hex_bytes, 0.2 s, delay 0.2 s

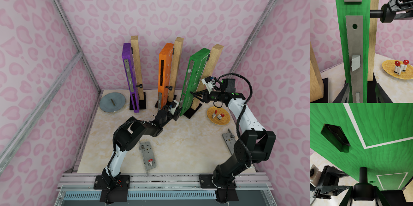R 263 605 555, -74 44 51, 66 31 68, 30. L 167 705 534, 73 -5 69, 69 -1 -73, 35. Camera 883, 0 78 63, 100 0 0

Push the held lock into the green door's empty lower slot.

800800800800800800FFF8058017FD8007F07F89CB
